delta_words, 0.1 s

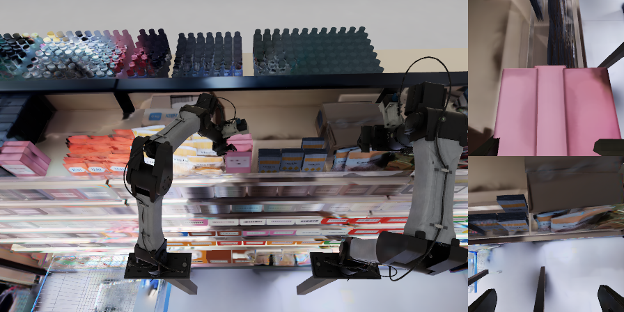R 385 618 428, 1 89 46, 100 1 -4, 92. L -9 810 559, 69 73 1, 1 1 -100, 71. Camera 941, -2 84 53, 100 2 0

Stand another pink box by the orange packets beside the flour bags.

R right 0 L right 5 down 6 near 4 tipnear 1 close 5
